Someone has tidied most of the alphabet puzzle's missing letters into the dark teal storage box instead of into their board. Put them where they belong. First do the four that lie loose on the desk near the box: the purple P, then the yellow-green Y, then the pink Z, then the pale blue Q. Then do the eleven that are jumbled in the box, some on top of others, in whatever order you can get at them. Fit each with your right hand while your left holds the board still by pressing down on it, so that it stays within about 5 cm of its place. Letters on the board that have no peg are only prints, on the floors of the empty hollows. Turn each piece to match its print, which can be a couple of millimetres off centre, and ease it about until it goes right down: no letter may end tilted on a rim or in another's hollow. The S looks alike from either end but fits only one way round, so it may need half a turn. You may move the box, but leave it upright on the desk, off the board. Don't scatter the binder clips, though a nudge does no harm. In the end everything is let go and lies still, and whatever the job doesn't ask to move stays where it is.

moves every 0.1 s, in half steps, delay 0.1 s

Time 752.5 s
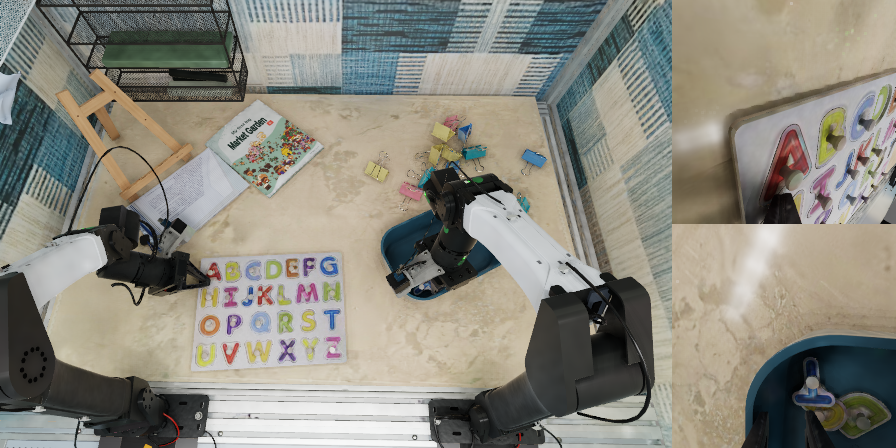C566 R537685297487596474452517586020 L427693304564576505576435505000

R483526525515496513500 L481526489495500516500
R483522523513498511500 L481526489495500516500
R483520519510500510500 L481526489495500516500
R485522515506500508500 L481526489495500516500
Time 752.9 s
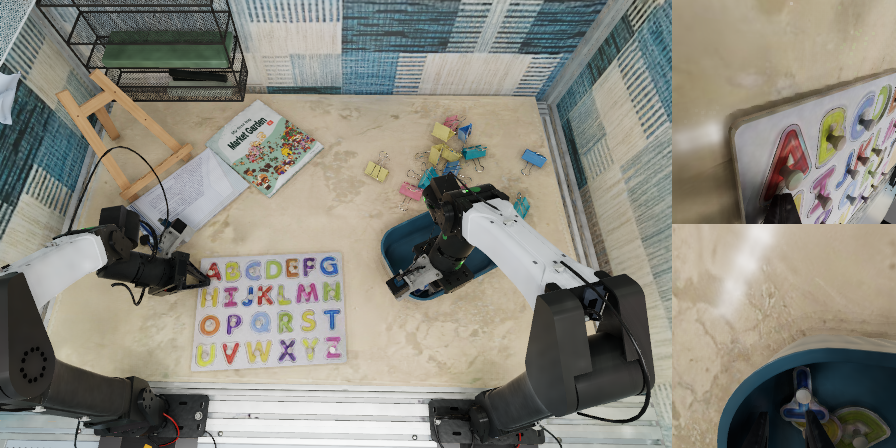C566 R536690298485596478450512586020 L427693304564576505576435505000

R485522513506500508500 L481526489495500516500
R485518515504500508500 L481526489495500516500
R484518511504500508500 L481526489495500516500
R484518511504500508500 L481526489495500516500
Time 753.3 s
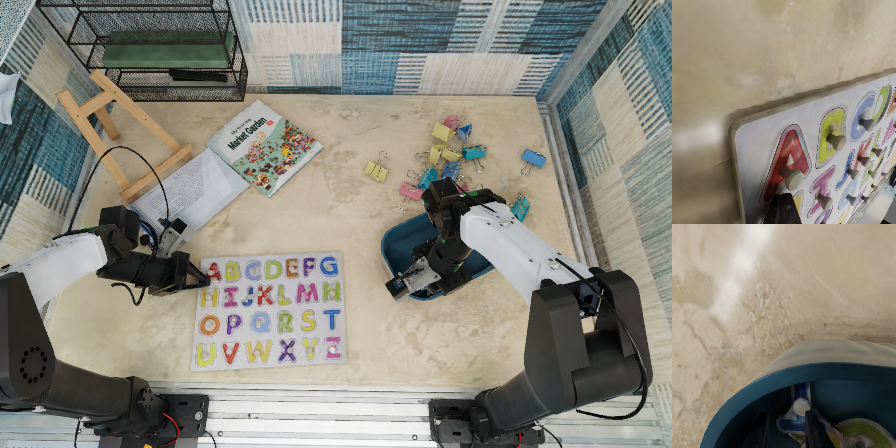C566 R536693298485597479450511586020 L427693304564576505576435505000

R484518511504500508500 L481526489495500516500
R486516509504500508500 L481526489495500516500
R486516509504500508500 L481526489495500516500
R486516509504500506500 L481526489495500516500
R486516509504500506500 L481526489495500516500
R486516509504500506500 L481526489495500516500
R486516509504500506500 L481526489495500516500
R486516509504500506500 L481526489495500516500
R486516509504500506500 L481526489495500516500
R486516509504500506500 L481526489495500516500
R486516509504500506500 L481526489495500516500
R486516509504500506500 L481526489495500516500
R488516509504500506500 L481526489495500516500
R488516509504500506500 L481526489495500516500
R488502511504500506500 L481526489495500516500
R488490511504500506500 L481526489495500516500
R481496515504500506500 L481526489495500516500
R475502517504500506500 L481526489495500516500
R475504519504500506500 L481526489495500516500
R477510519504502506500 L481526489495500516500
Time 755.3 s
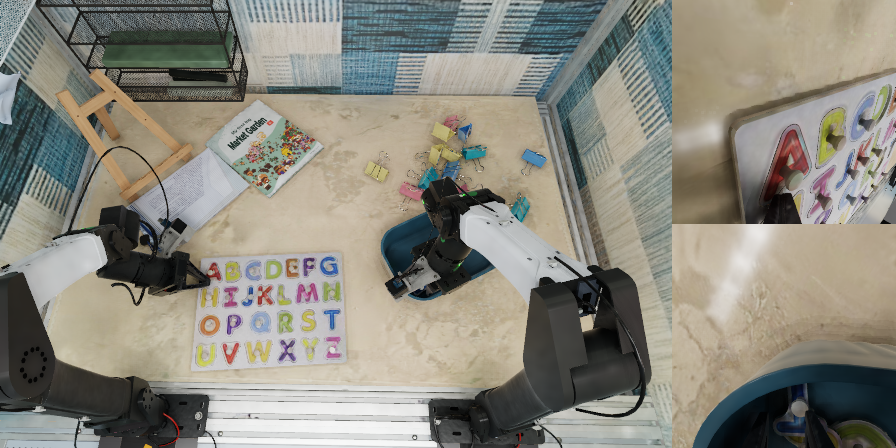C566 R536693298484596479450511586020 L427693304564576505576435505000

R477516517504502506500 L481526489495500516500
R479520515504502506500 L481526489495500516500
R479526515506502506500 L481526489495500516500
R477532515506502506500 L481526489495500516500
R477532515504502506500 L481526489495500516500
R479530515504500506500 L481526489495500516500
R479530515506500506500 L481526489495500516500
R479530515506500506500 L481526489495500516500
R479530515506500506500 L481526489495500516500
R479530515504500506500 L481526489495500516500
R479530515504500506500 L481526489495500516500
R479530515506500506500 L481526489495500516500
R479530515506500506500 L481526489495500516500
R479530515506500506500 L481526489495500516500
R479530515504500508500 L481526489495500516500
R479530515504500506500 L481526489495500516500
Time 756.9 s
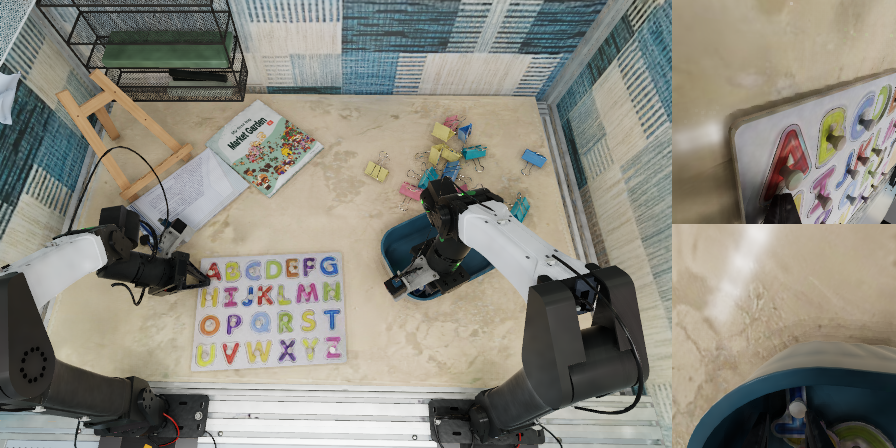C566 R536693298485596478450511586020 L427693304564576505576435505000

R479530515506500506500 L481526489495500516500
R479520513506502506500 L481526489495500516500
R485502513506502508500 L481526489495500516500
R485502513506502508500 L481526489495500516500
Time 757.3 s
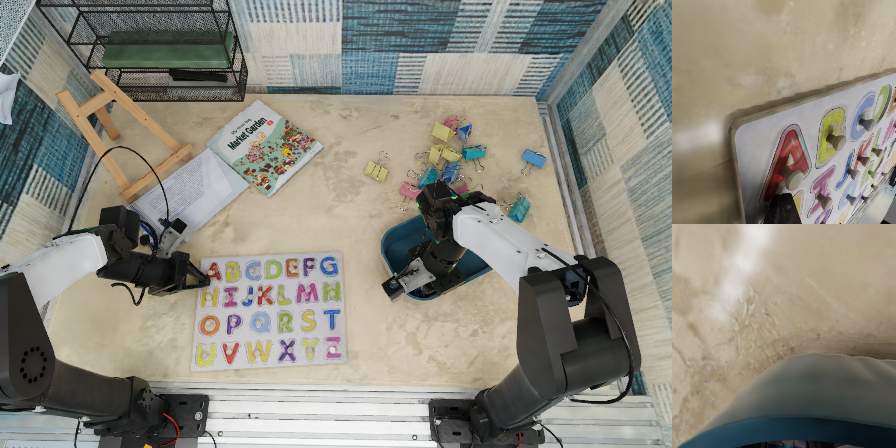C566 R535697298485596478450512585020 L427693304564576505576435505000

R485502513506502508500 L481526489495500516500
R485502513506502506500 L481526489495500516500
R487502513506500506500 L481526489495500516500
R490502510506500504500 L481526489495500516500
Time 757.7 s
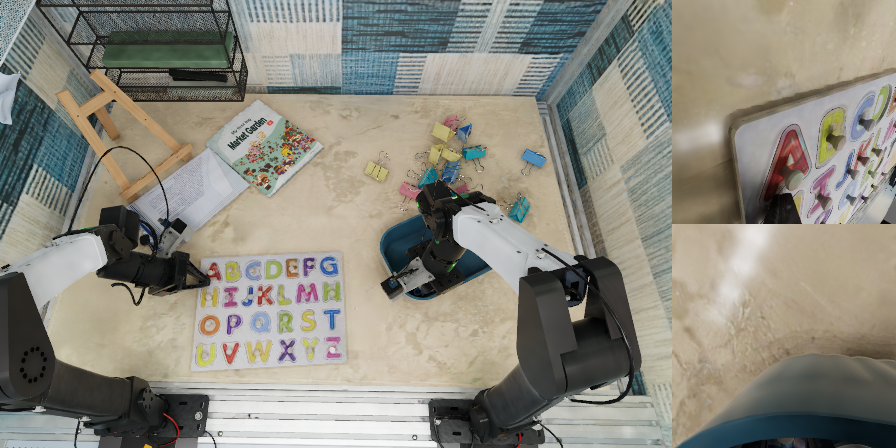C566 R534697299483596478450511586020 L427693304564576505576435505000

R492502510506500504500 L481526489495500516500
R494502508 L481526489495500516500
R494502508 L481526489495500516500
R494502508 L481526489495500516500
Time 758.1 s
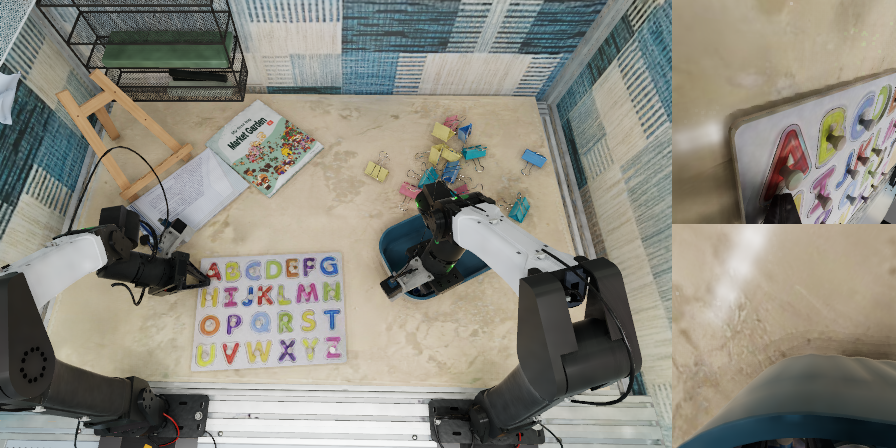C566 R534697299483596479450510586020 L427693304564576505576435505000

R494502508 L481526489495500516500
R494502508 L481526489495500516500
R496502508 L481526489495500516500
R496502508 L481526489495500516500
R496502508 L481526489495500516500
R496502508 L481526489495500516500
R496502508 L481526489495500516500
R496502508 L481526489495500516500
R496502508 L481526489495500516500
R496502508504500500494 L481526489495500516500
R496502508504500500494 L481526489495500516500
R498502506502500500491 L481526489495500516500
R500502504500500500492 L481526489495500516500
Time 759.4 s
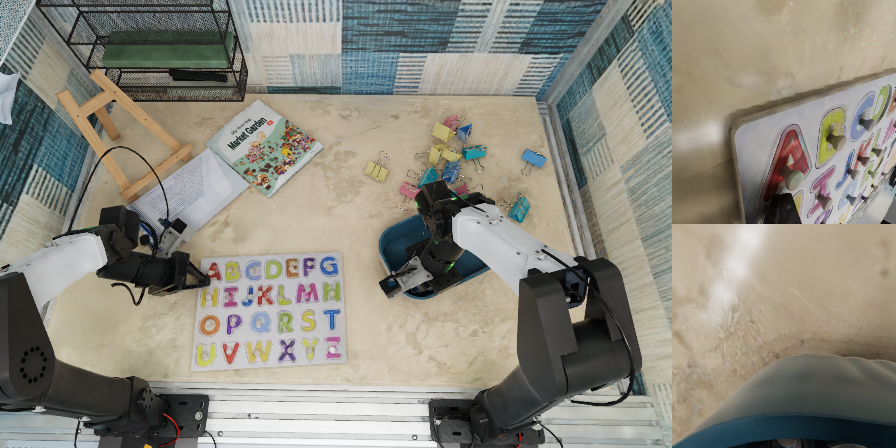C566 R533697300482596480450508586014 L427693304564576505576435505000

R500500502500500500493 L481526489495500516500
R500500502500500500493 L481526489495500516500
R500500502500500500495 L481526489495500516500
R500500502500500500504 L481526489495500516500
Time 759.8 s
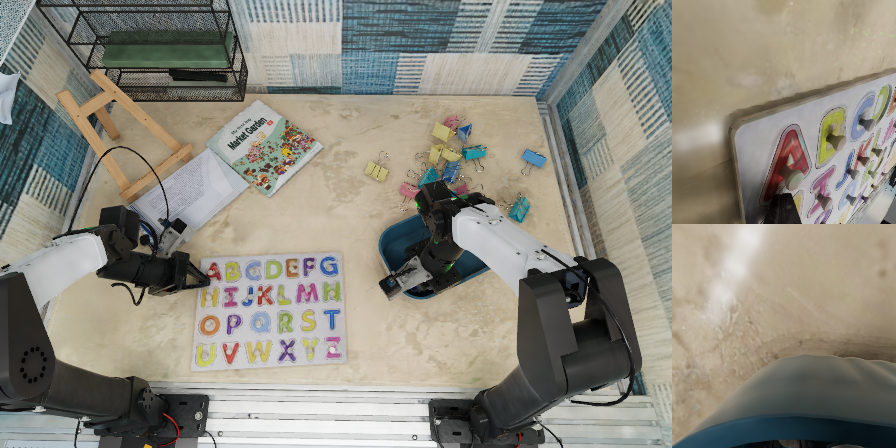C566 R533697300482596480450508586013 L427693304564576505576435505000

R500490502 L481526489495500516500
R502480504 L481526489495500516500
R504448506 L481526489495500516500
R504416508 L481526489495500516500
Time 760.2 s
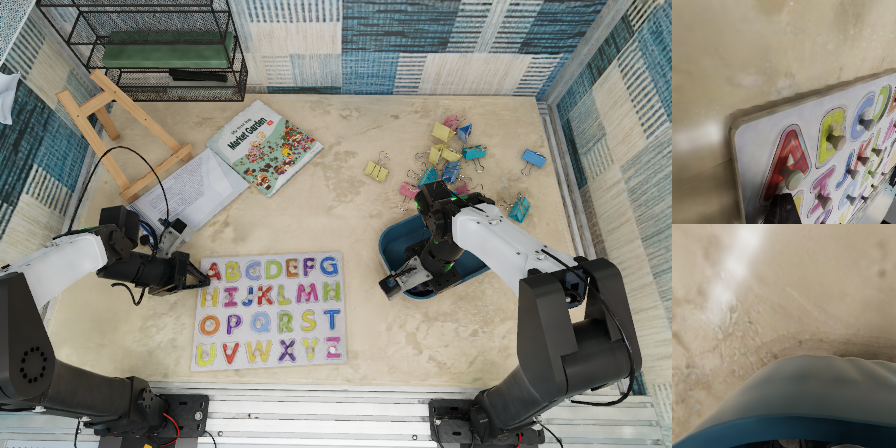C566 R533697300481596481450507586013 L427693304564576505576435505000

R508388504 L481526489495500516500
R514374491 L481526489495500516500
R515400477492498496500 L481526489495500516500
R517434467490498496500 L481526489495500516500
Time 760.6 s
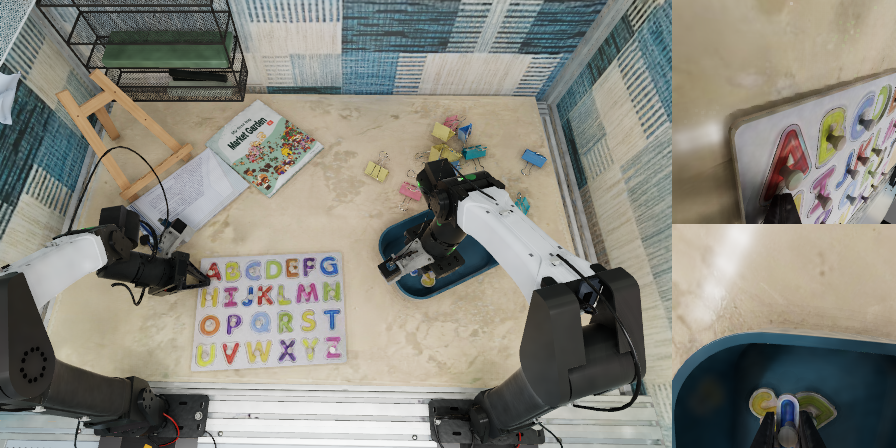C566 R531685306480597485450503587013 L427693304564576505576435505000

R518464461488498497500 L481526489495500516500
R517472467490498496500 L481526489495500516500
R515472473494498498500 L481526489495500516500
R513474475494500498500 L481526489495500516500
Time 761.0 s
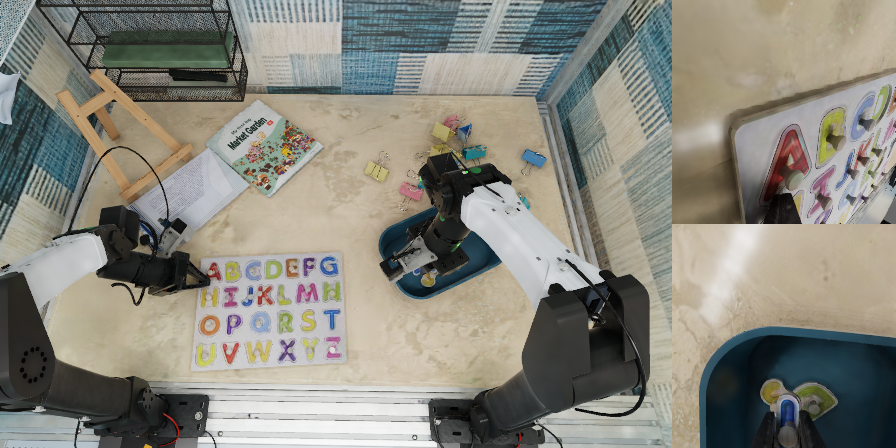C566 R532682304481597483450506586013 L427693304564576505576435505000

R513476479 L481526489495500516500
R509482486 L481526489495500516500
R506490492 L481526489495500516500
R502494498 L481526489495500516500
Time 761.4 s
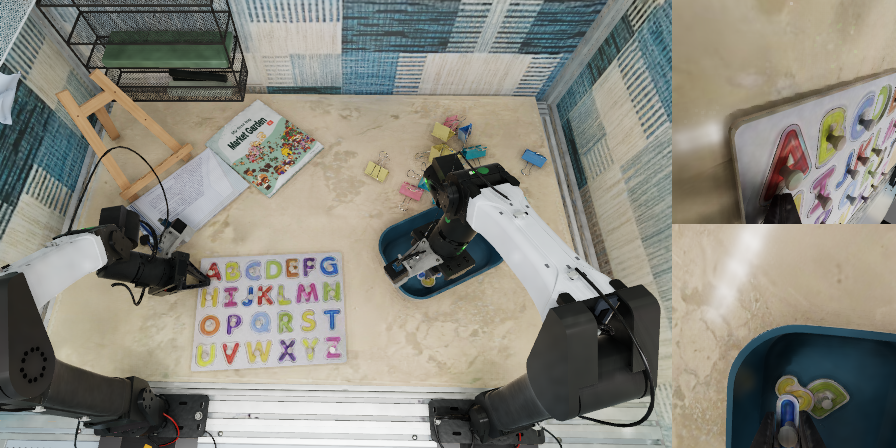C566 R533679302481596481450508586013 L427693304564576505576435505000

L481526489495500516500
L481526489495500516500
L481526489495500516500
L481526489495500516500
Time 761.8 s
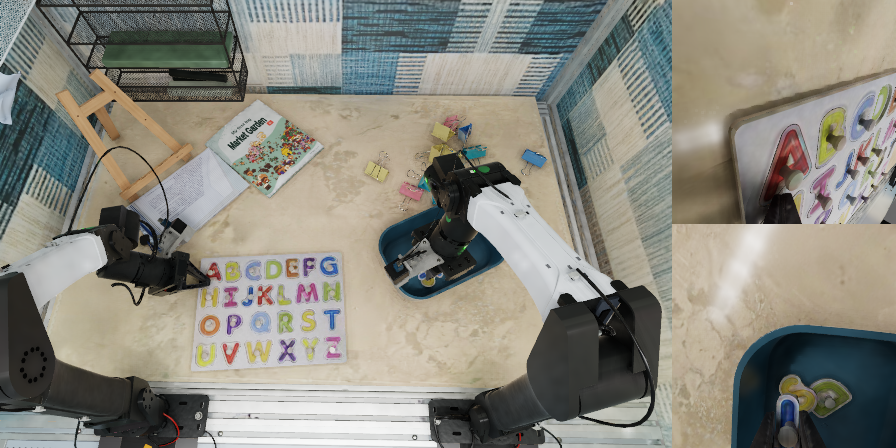C566 R534678301481596480450508586013 L427693304564576505576435505000

L481526489495500516500
L481526489495500516500
L481526489495500516500
R492482492502500496500 L481526489495500516500
R485462483502502494500 L481526489495500516500
R468456459500504492500 L481526489495500516500
R457460438500506490500 L481526489495500516500
R455472428495508488500 L481526489495500516500
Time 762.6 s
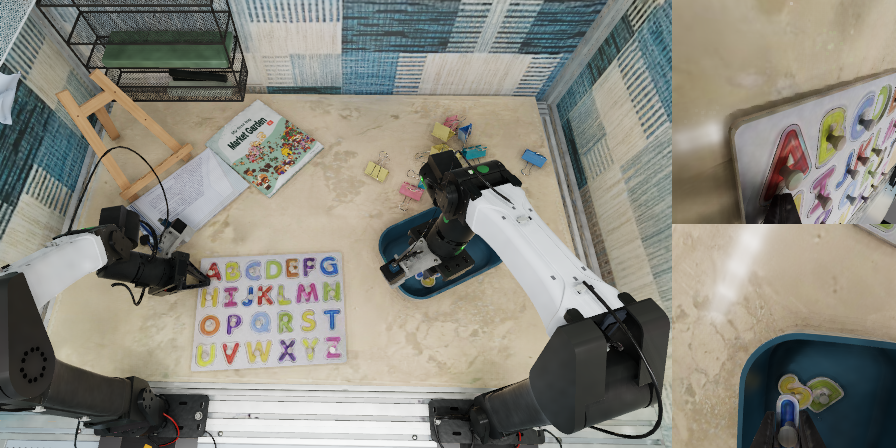C566 R530673299482597483449506586013 L427693304564576505576435505000

R456490422493510486500 L481526489495500516500
R458504420491512484500 L481526489495500516500
R460512422491514484500 L481526489495500516500
R461522428493514486500 L481526489495500516500
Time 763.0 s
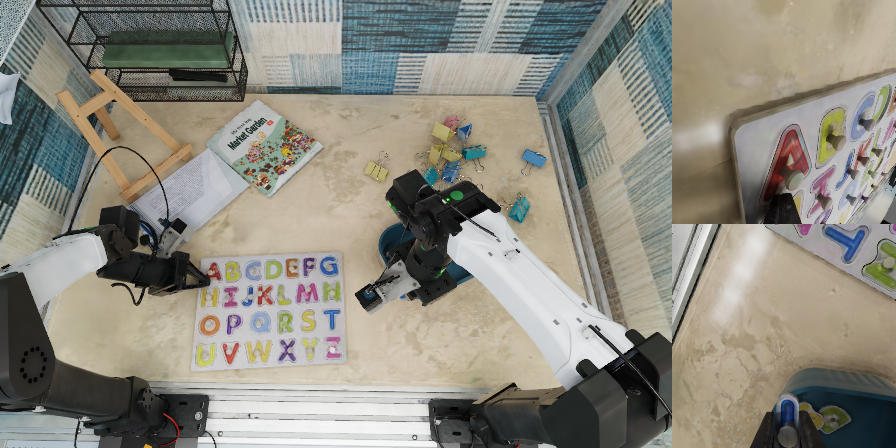C566 R521669288486597482449508586013 L427693304564576505576435505000

R461534432495516486500 L481526489495500516500
R461540438497516486500 L481526489495500516500
R462558454501516488500 L481526489495500516500
R466572467504516490500 L481526489495500516500
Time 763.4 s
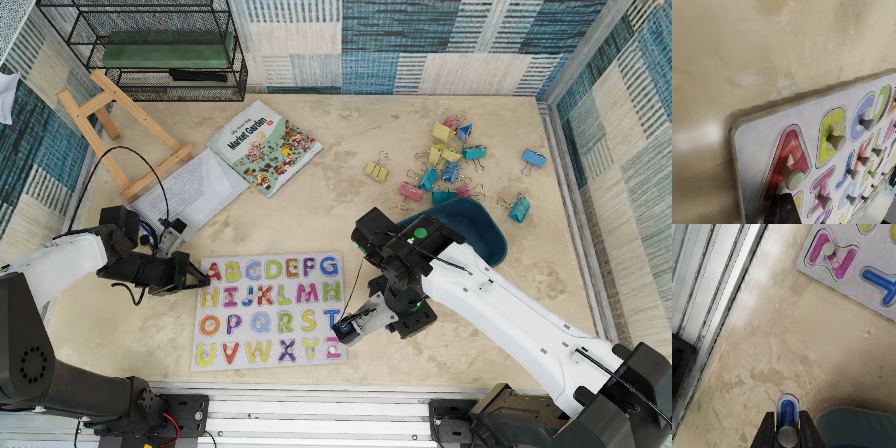C566 R515673276492597478451515586013 L427693304564576505576435505000

R471580477506516492500 L481526489495500516500
R478582491506514494500 L481526489495500516500
R482578501506510496500 L481526489495500516500
R486574507504508496500 L481526489495500516500
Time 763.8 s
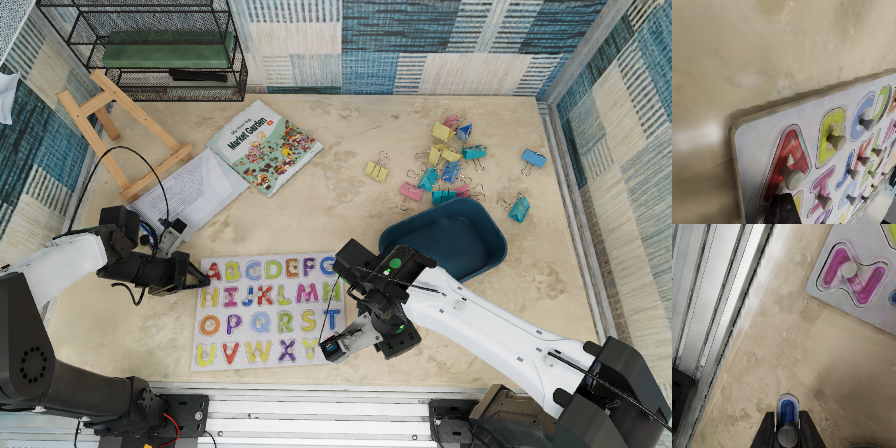C566 R512683271495598479456517588013 L427693304564576505576435505000

R488564507504506496500 L481526489495500516500
R490556504504504498500 L481526489495500516500
R492548502 L481526489495500516500
R496540500 L481526489495500516500
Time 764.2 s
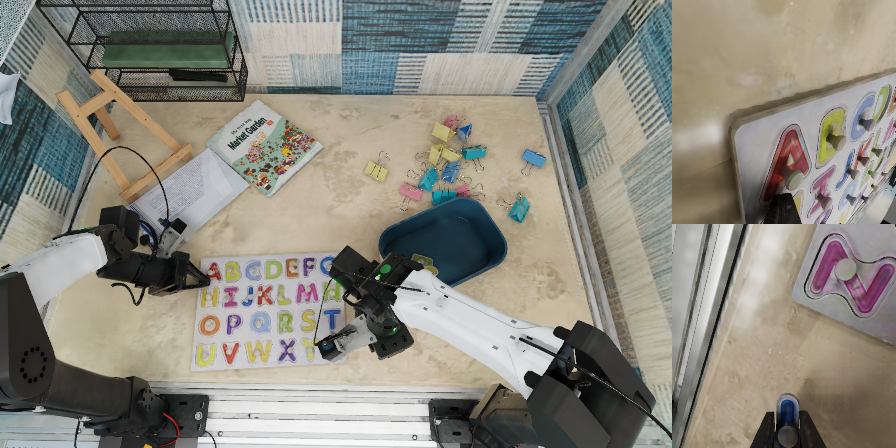C566 R511690271495598480458516589013 L427693304564576505576435505000

R496536500 L481526489495500516500
R498536498 L481526489495500516500
R500536498 L481526489495500516500
R502538496 L481526489495500516500
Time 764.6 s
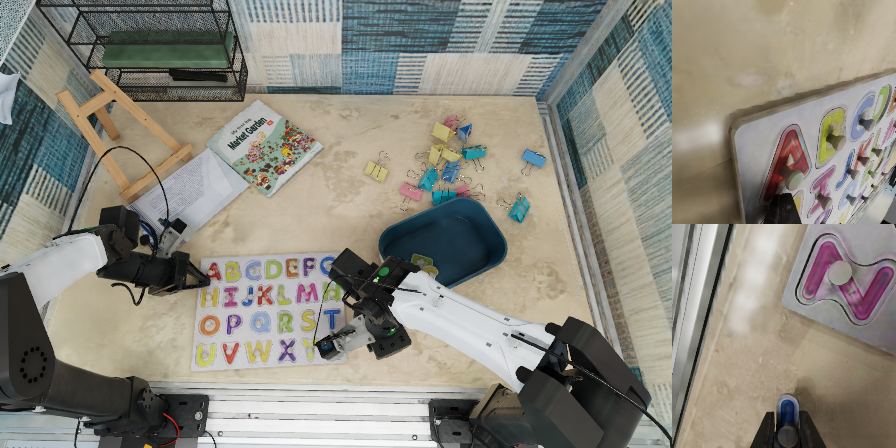C566 R510693272494598481459515590013 L427693304564576505576435505000

R502538496 L481526489495500516500
R502532496 L481526489495500516500
R502526498 L481526489495500516500
R502522496 L481526489495500516500
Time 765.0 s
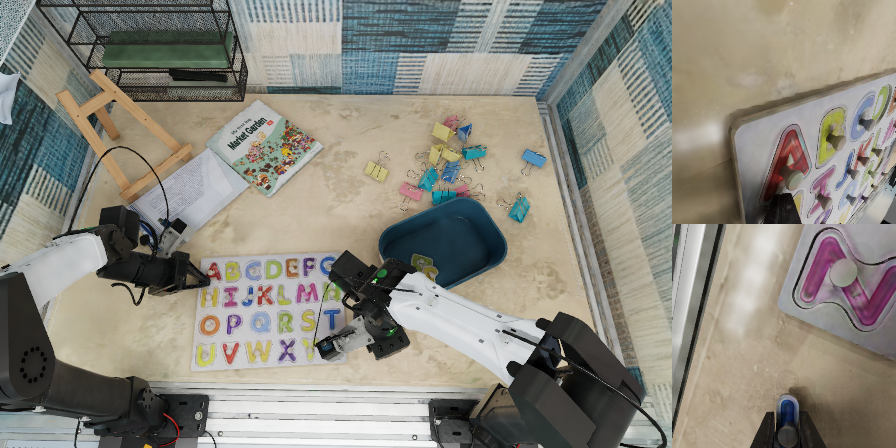C566 R510695272494598481459515590013 L427693304564576505576435505000

R504522496 L481526489495500516500
R504522496 L481526489495500516500
R504522494500500494500 L481526489495500516500
R504518494 L481526489495500516500
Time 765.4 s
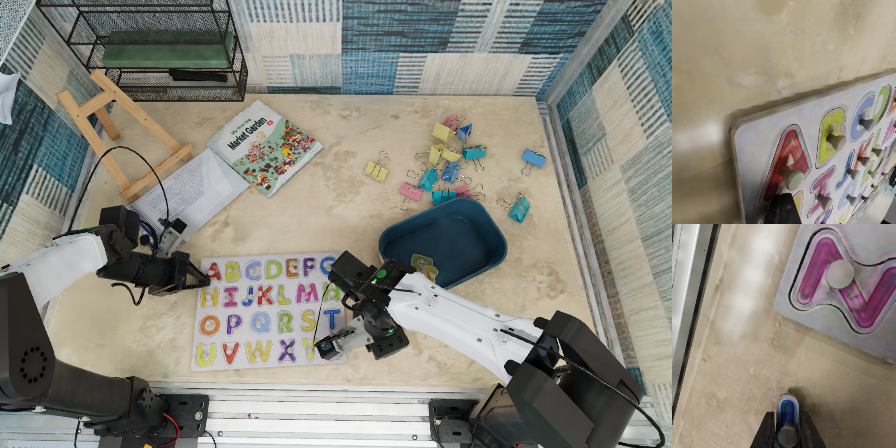C566 R510696272495598481459515590013 L427693304564576505576435505000

R502510498 L481526489495500516500
L481526489495500516500
L481526489495500516500
L481526489495500516500
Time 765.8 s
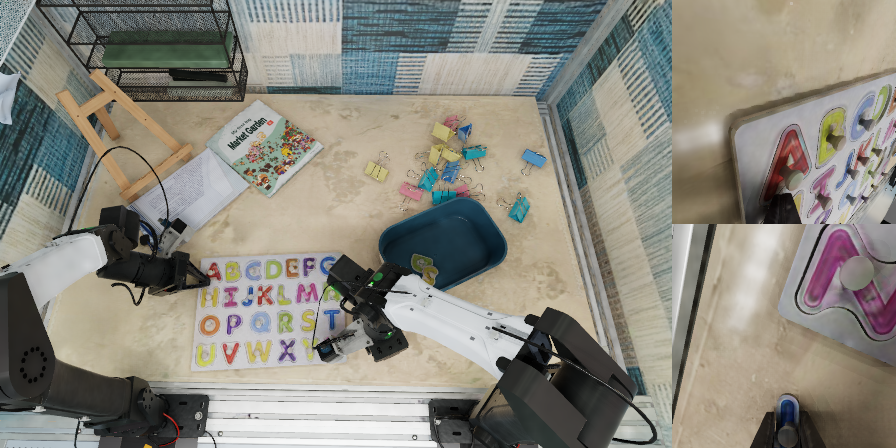C566 R510698271496598481459516590013 L427693304564576505576435505000

L481526489495500516500
L481526489495500516500
R500500500500500500516 L481526489495500516500
R500496500500500500516 L481526489495500516500
R500494498500500500511 L481526489495500516500
R498494500 L481526489495500516500
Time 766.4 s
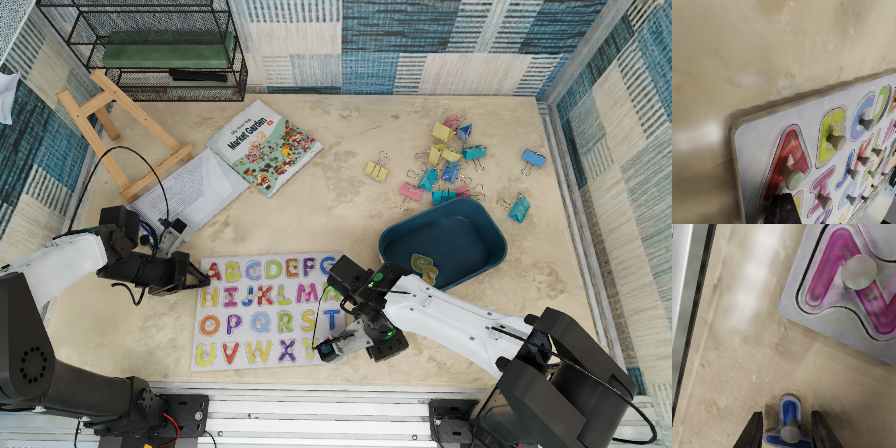C566 R510698271497598481459516590027 L427693304564576505576435505000

R500482500 L481526489495500516500
R500472500 L481526489495500516500
R498456500 L481526489495500516500
R498440500 L481526489495500516500
R496434500500508504500 L481526489495500516500
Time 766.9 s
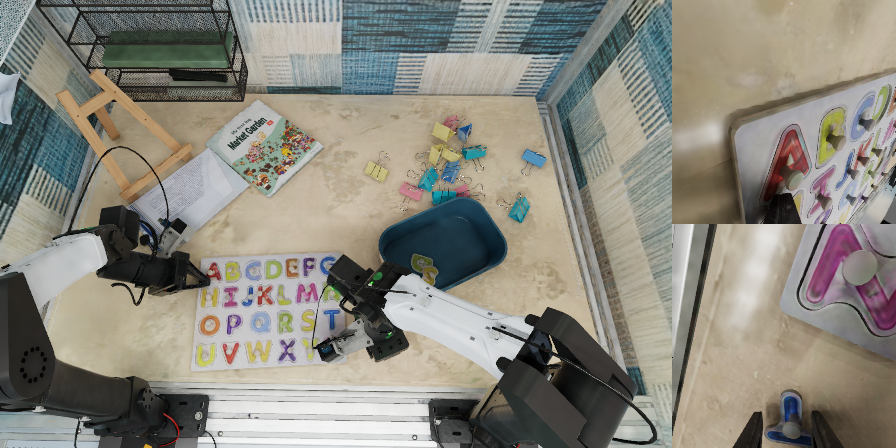C566 R510697271497598481459517590027 L427693304564576505576435505000

R500438496500516506500 L481526489495500516500
R504452492498530510500 L481526489495500516500
R504462492499540512500 L481526489495500516500
R502472490497546516500 L481526489495500516500
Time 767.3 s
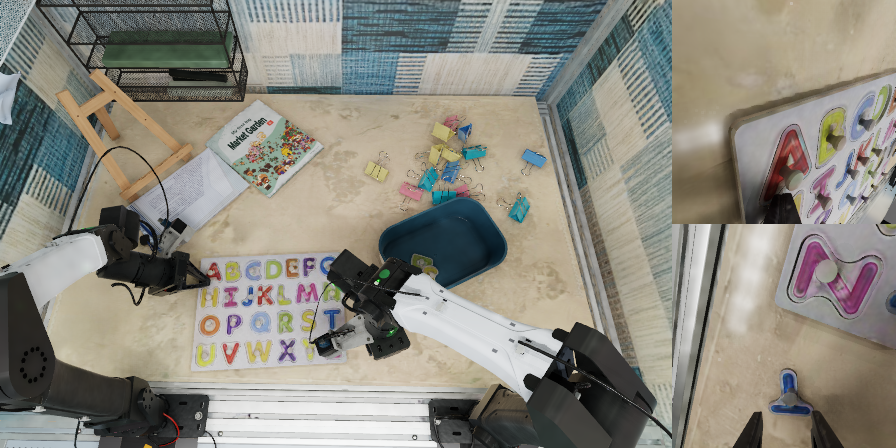C566 R510690272494599484466513593027 L427693304564576505576435505000

R498478490497550518500 L481526489495500516500
R492478492499552520500 L481526489495500516500
R486476497501552522500 L481526489495500516500
R484476499503554522500 L481526489495500516500
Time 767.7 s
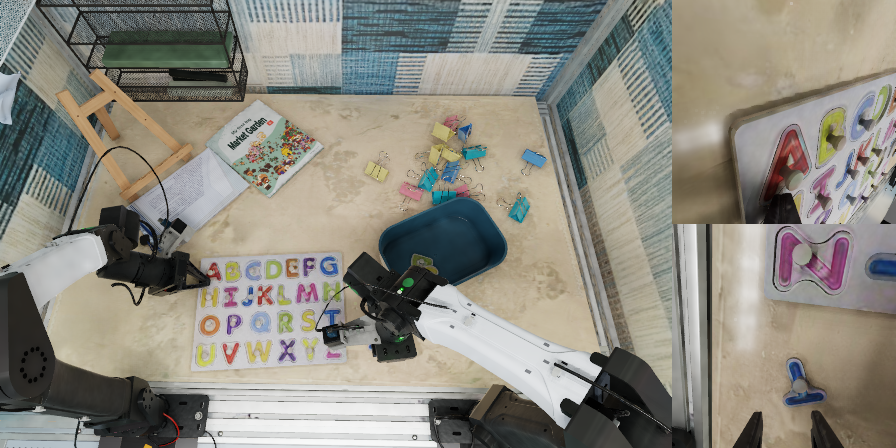C566 R512689271486598488488511599027 L427693304564576505576435505000

R484478501505554522500 L481526489495500516500
R484478501505554522500 L481526489495500516500
R484478503507554522500 L481526489495500516500
R484476505509554522500 L481526489495500516500
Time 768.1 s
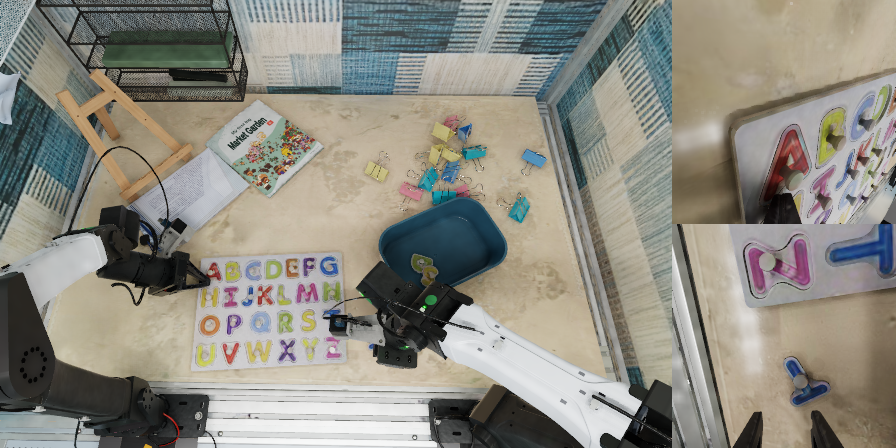C566 R512688271477597496513507599027 L427693304564576505576435505000

R484478505509554520500 L481526489495500516500
R486478507511554518500 L481526489495500516500
R486478511513554517500 L481526489495500516500
R489478513515554515500 L481526489495500516500
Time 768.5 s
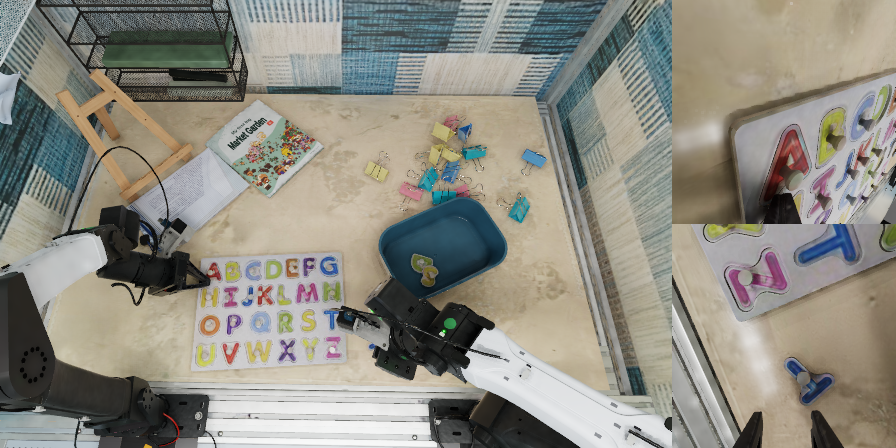C566 R512687271472596506537505593027 L427693304564576505576435505000

R491478514517556515500 L481526489495500516500
R491478516517556515500 L481526489495500516500
R493478516517558515500 L481526489495500516500
R495480518519558513500 L481526489495500516500
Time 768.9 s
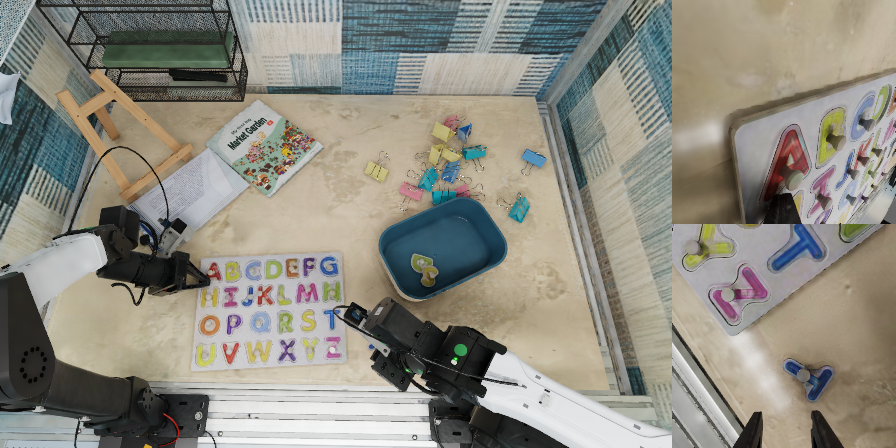C566 R512686270471594518557502582027 L427693304564576505576435505000

R495482520521560513500 L481526489495500516500
R497486520521560511500 L481526489495500516500
R497486522521562513500 L481526489495500516500
R497488524523560513500 L481526489495500516500
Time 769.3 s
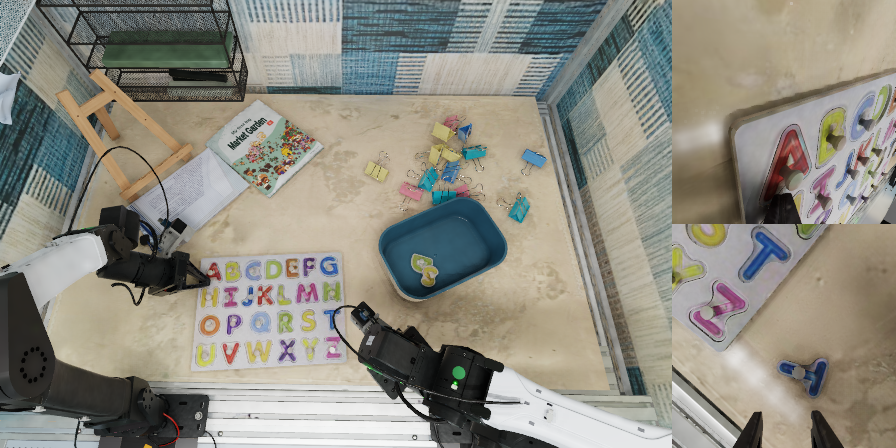C566 R512686270476592531575497566027 L427693304564576505576435505000

R497494522523560511500 L481526489495500516500
R497492522516546509500 L481526489495500516500
R497488522512532509500 L481526489495500516500
R495482520511520512500 L481526489495500516500
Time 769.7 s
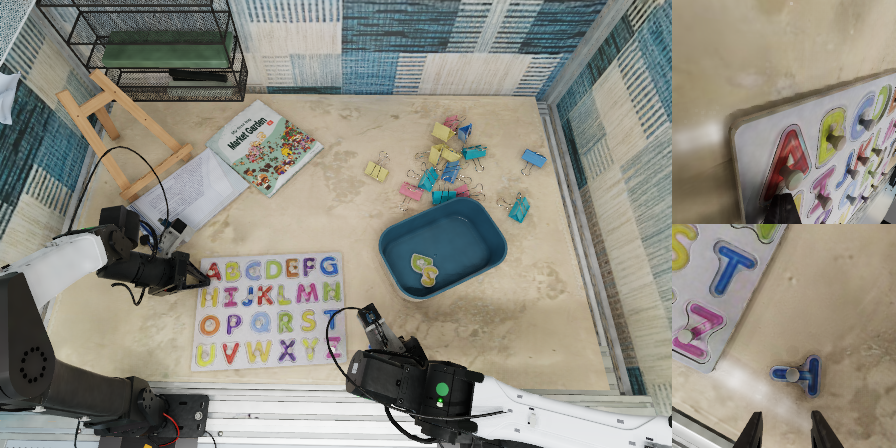C566 R512687271484590542588493548027 L427693304564576505576435505000

R493482516510512510500 L481526489495500516500
R493482514508506508500 L481526489495500516500
R493484514508504508500 L481526489495500516500
R492486510506502506500 L481526489495500516500
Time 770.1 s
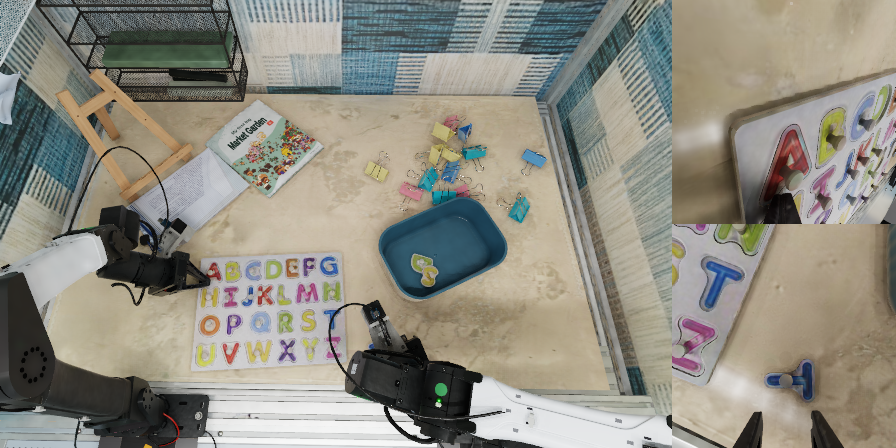C566 R513687272485588545590494542027 L427693304564576505576435505000

R492488506504502506500 L481526489495500516500
R494490504 L481526489495500516500
R496492502 L481526489495500516500
R496494500 L481526489495500516500
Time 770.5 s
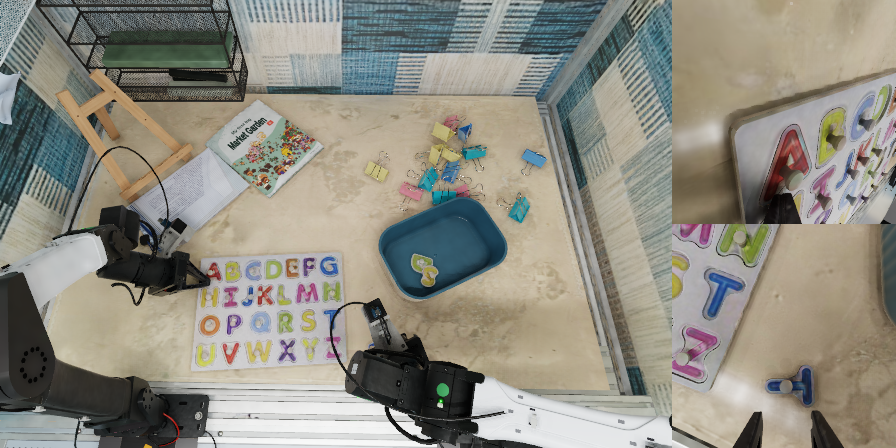C566 R512686273484587547591494541027 L427693304564576505576435505000

R496496500 L481526489495500516500
R498496500 L481526489495500516500
R498496500 L481526489495500516500
R496496500 L481526489495500516500
L481526489495500516500
L481526489495500516500
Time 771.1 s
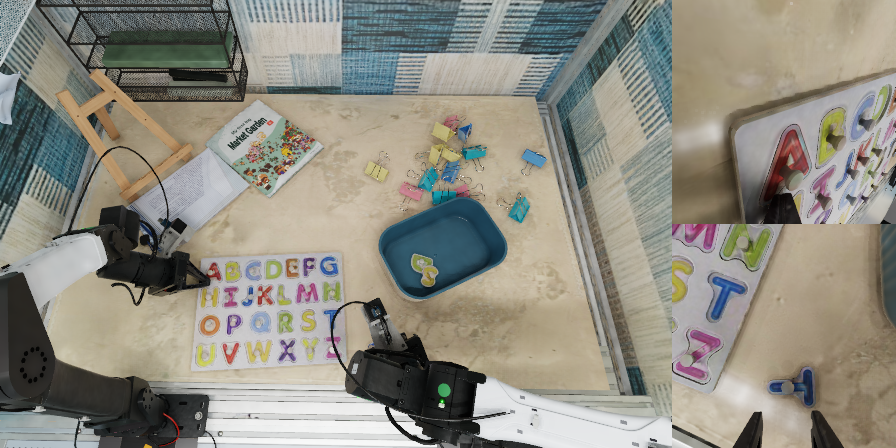C566 R512685273483587547591495541027 L427693304564576505576435505000

L481526489495500516500
L481526489495500516500
R502520504500502500500 L481526489495500516500
R500534508498506500500 L481526489495500516500
R502546510498508500500 L481526489495500516500
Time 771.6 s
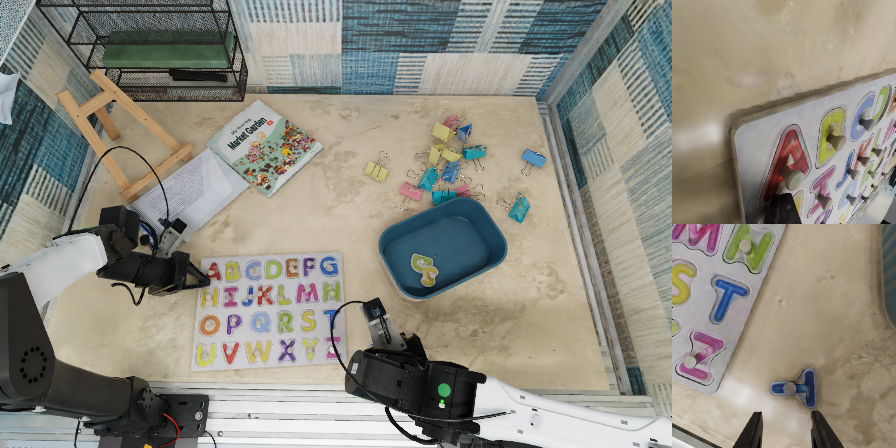C566 R511685274483586547591496541027 L427693304564576505576435505000

R506546508498508498500 L481526489495500516500
R504540504 L481526489495500516500
R502534504 L481526489495500516500
R504534504 L481526489495500516500
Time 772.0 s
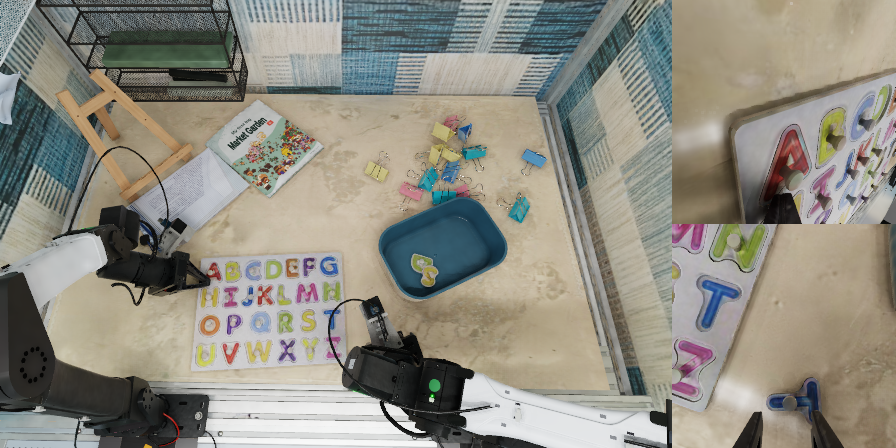C566 R511689275484586548592496538027 L427693304564576505576435505000

R506536502 L481526489495500516500
R506530500 L481526489495500516500
R506530500 L481526489495500516500
R508532502 L481526489495500516500
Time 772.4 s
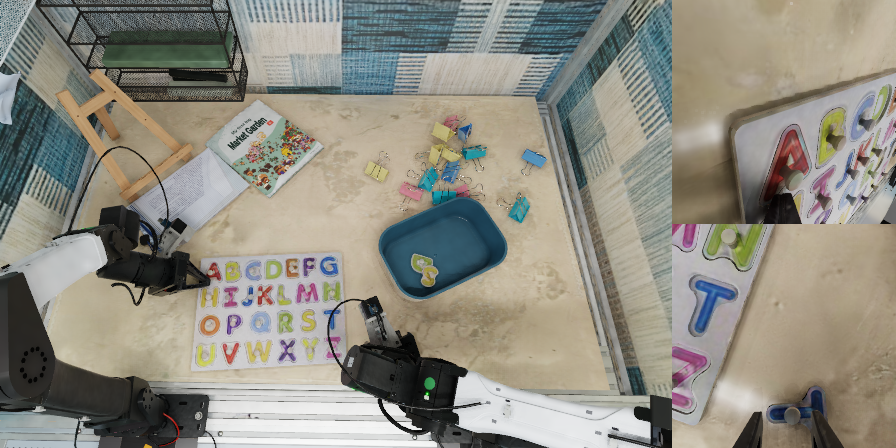C566 R510692276484586548593497537027 L427693304564576505576435505000

R510530500 L481526489495500516500
R510526498 L481526489495500516500
R510520496 L481526489495500516500
R510518496 L481526489495500516500
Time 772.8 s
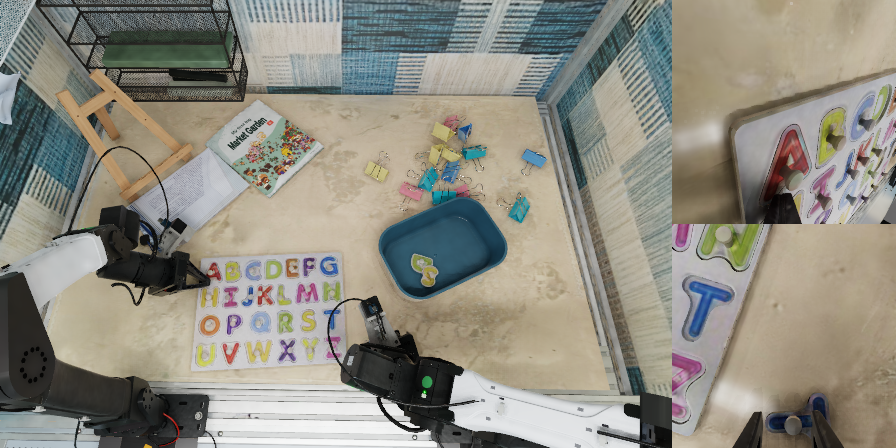C566 R510694276483586548593498536027 L427693304564576505576435505000

R512520495498498494500 L481526489495500516500
R514520495498498494500 L481526489495500516500
R512516495498498494500 L481526489495500516500
R508508498 L481526489495500516500
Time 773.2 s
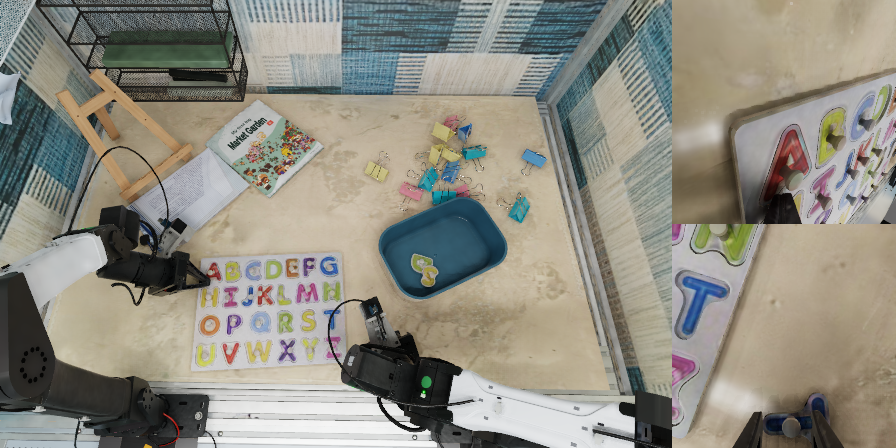C566 R511695276484586548593497536027 L427693304564576505576435505000

L481526489495500516500
L481526489495500516500
L481526489495500516500
L481526489495500516500
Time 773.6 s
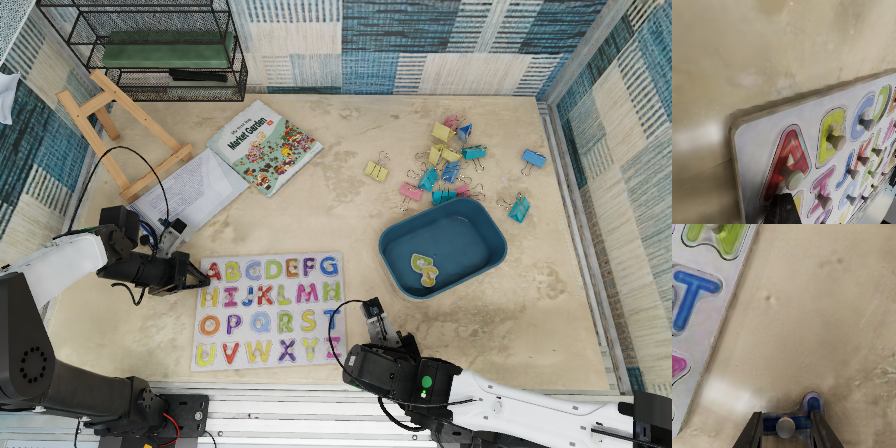C566 R511696276485586548593496537027 L427693304564576505576435505000

L481526489495500516500
L481526489495500516500
R500500498498500500494 L481526489495500516500
R500500500498500500494 L481526489495500516500
R500500500500500500488 L481526489495500516500
R500500500500500500488 L481526489495500516500
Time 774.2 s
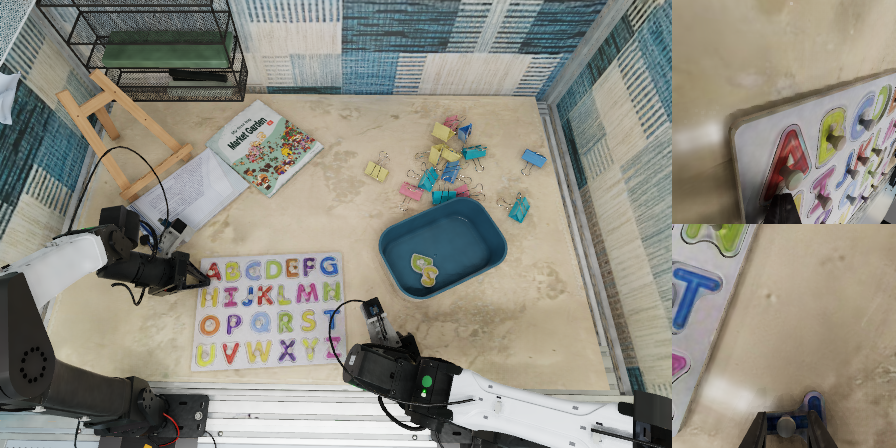C566 R511696276485587547593496537021 L427693304564576505576435505000

R500500500500500500490 L481526489495500516500
R500500500500500500493 L481526489495500516500
R500500500500500500495 L481526489495500516500
R500500500500500500495 L481526489495500516500
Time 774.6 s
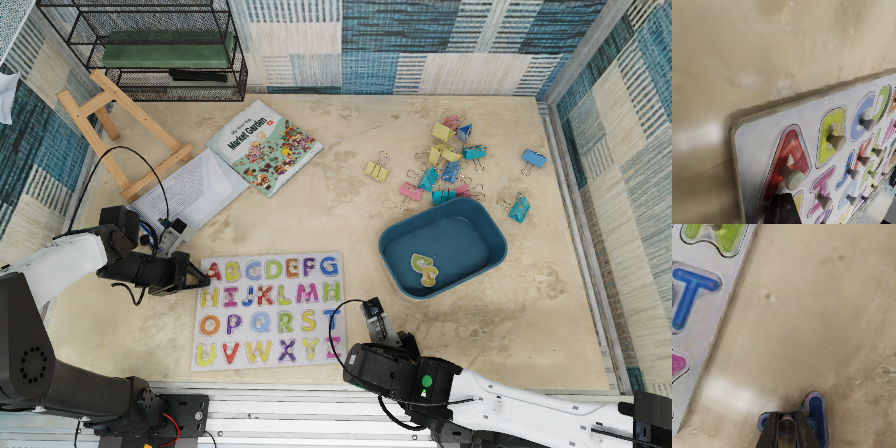C566 R512696276485587547593496537008 L427693304564576505576435505000

R500500500500500500495 L481526489495500516500
R500500500500500500495 L481526489495500516500
R500490498500500500504 L481526489495500516500
R500480496 L481526489495500516500
R502460492 L481526489495500516500
R502442492 L481526489495500516500
R496446496 L481526489495500516500
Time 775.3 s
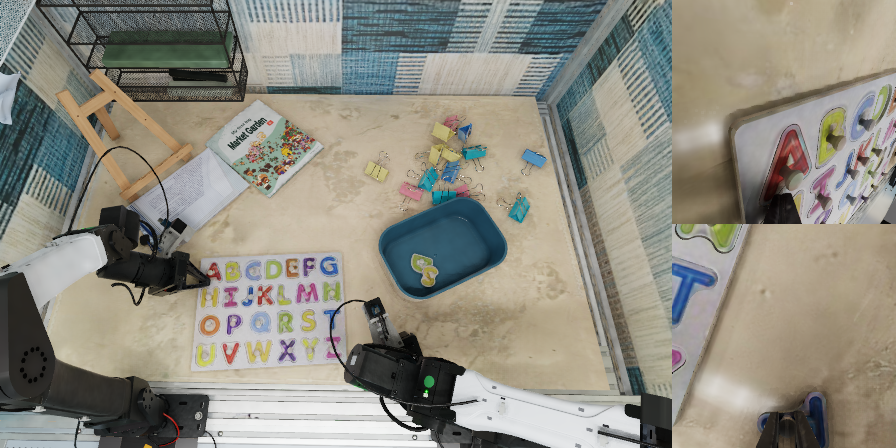C566 R512694275486587547593495538008 L427693304564576505576435505000

R500466498 L481526489495500516500
R506488498 L481526489495500516500
R504492500 L481526489495500516500
R498490500 L481526489495500516500
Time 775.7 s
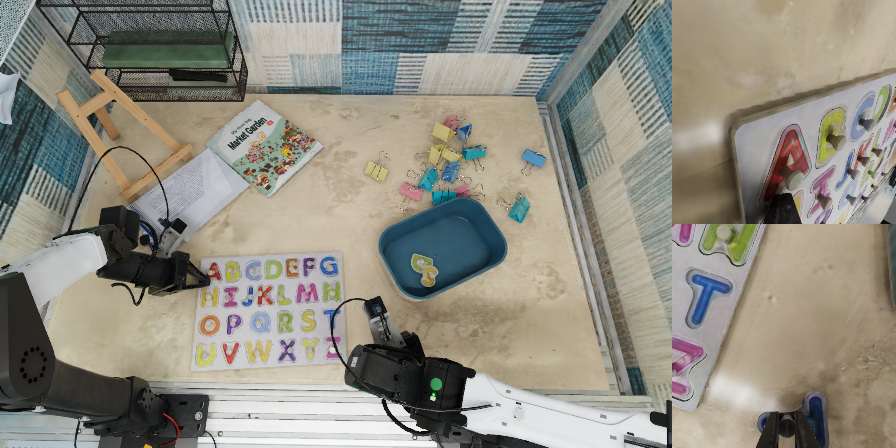C566 R512690275485587547592495538008 L427693304564576505576435505000

R496488502 L481526489495500516500
R494488504 L481526489495500516500
R496492504 L481526489495500516500
R498494504 L481526489495500516500
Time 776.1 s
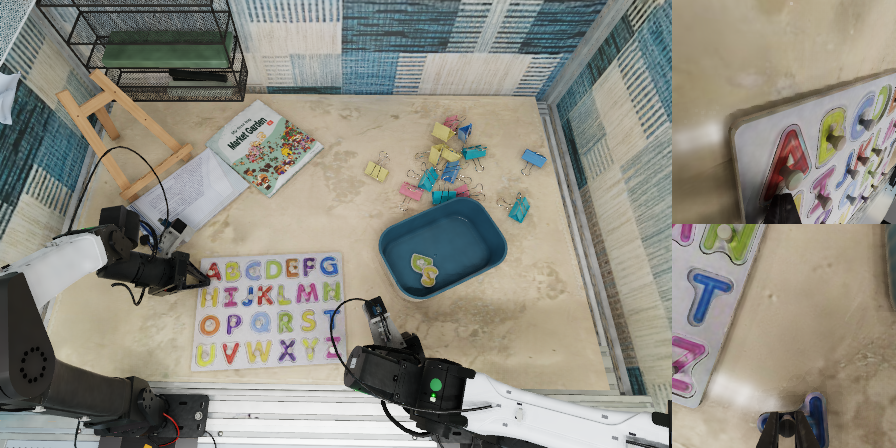C566 R512689274485587546593496537008 L427693304564576505576435505000

R500496504 L481526489495500516500
R500498502 L481526489495500516500
R498498502 L481526489495500516500
L481526489495500516500
